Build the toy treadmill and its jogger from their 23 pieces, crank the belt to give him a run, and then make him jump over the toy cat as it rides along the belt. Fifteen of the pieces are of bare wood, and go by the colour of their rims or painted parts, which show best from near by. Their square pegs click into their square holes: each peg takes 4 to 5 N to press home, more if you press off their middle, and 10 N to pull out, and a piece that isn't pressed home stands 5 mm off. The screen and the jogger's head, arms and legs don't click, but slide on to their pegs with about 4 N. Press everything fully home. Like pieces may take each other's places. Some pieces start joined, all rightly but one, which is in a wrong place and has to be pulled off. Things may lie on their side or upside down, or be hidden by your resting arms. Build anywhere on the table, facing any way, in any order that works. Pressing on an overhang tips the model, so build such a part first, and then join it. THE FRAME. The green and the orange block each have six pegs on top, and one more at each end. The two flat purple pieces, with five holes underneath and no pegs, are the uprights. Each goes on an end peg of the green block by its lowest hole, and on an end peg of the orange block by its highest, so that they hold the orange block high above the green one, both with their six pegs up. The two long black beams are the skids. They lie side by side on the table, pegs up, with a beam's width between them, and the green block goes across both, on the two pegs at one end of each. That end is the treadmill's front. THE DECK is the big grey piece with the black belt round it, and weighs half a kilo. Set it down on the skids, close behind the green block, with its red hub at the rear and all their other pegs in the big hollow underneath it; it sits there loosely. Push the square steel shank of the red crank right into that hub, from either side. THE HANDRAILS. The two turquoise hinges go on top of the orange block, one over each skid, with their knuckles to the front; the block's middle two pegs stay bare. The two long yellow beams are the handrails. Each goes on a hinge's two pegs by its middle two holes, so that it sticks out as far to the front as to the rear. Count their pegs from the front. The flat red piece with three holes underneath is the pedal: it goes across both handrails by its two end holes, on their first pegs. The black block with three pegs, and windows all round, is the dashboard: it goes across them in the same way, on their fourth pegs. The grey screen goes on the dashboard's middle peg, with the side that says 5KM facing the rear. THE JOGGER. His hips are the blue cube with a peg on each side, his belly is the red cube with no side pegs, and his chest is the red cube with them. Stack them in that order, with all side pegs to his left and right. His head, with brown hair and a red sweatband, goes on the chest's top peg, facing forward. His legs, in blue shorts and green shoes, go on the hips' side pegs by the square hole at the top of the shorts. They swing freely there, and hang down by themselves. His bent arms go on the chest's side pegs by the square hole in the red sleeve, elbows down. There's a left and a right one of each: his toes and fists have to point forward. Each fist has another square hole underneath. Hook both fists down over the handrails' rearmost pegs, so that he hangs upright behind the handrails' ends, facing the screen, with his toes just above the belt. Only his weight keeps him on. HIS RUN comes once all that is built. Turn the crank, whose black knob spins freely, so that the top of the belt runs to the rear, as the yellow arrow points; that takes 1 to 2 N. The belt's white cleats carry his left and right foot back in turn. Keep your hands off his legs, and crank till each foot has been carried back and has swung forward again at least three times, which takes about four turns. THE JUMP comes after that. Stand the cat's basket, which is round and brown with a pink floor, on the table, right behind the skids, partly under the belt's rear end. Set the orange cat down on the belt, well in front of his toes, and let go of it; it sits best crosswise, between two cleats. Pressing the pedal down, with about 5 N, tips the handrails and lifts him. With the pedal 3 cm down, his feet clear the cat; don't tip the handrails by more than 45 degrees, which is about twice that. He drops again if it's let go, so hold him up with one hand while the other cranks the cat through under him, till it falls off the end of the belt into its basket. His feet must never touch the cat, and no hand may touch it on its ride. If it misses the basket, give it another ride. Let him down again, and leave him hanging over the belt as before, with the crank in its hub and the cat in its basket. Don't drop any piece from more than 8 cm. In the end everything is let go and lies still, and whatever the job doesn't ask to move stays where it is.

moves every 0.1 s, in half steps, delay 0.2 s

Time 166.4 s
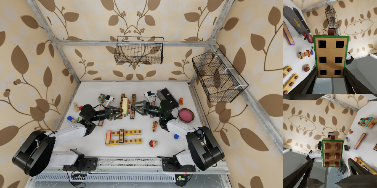C551 R483649341402494519500594533089 L470652335599495515499405470063

R478506499 L498490506
R464508499496500502500 L498490506
R454510502 L499490504
R465510514496506502500 L501490506
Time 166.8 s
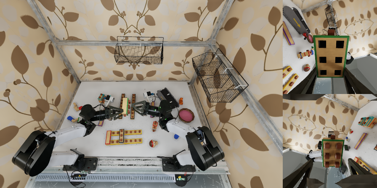C551 R481649340402494517500594533089 L470652335599495515499405470063

R472506522496508502500 L501490506
R477498523498508503500 L501490506
R478496521500506503500 L501490506
R480498520499506502500 L501490506
